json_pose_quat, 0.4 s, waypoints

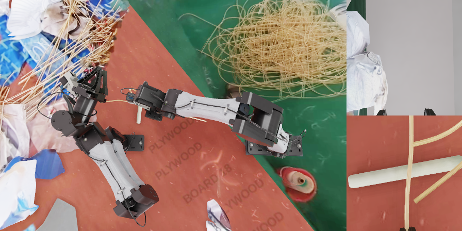R 143 179 59, 8 50 -86, 97 -23 -4, 4. L 220 295 265, 91 -41 8, -6 6 100, 32. Camera -5 -6 844, 15 11 -98, 2 -99 -11
{"right": {"position": [0.143, 0.179, 0.059], "rotation": [0.176, -0.760, -0.595, -0.193], "gripper": 0.004}, "left": {"position": [0.220, 0.295, 0.265], "rotation": [0.624, 0.565, 0.375, 0.389], "gripper": 0.032}}

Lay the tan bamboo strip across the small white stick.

{"right": {"position": [0.129, 0.187, 0.031], "rotation": [0.177, -0.762, -0.594, -0.187], "gripper": 0.000}}
